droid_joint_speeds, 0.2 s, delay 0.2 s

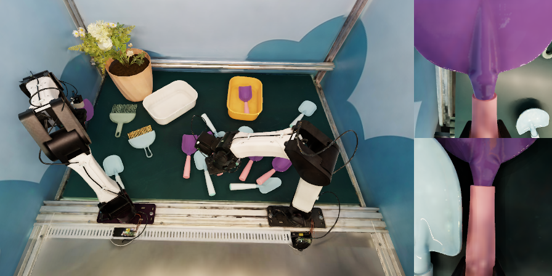R joints 62 103 60 -39 6 41, 182 -25 14, 16 6 -99, 33 -94 0, 23. L joints 38 109 94 -75 0 28, 284 517 113, -2 0 -100, 14 -99 0, 22. Camera -189 27 820, 54 -1 -84, 2 -100 2

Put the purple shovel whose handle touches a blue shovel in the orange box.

[0.00, -0.23, 0.22, -0.48, 0.00, 0.00, 0.89, 0.00, 0.00, 0.00, 0.00, 0.00, 0.00, 0.90]
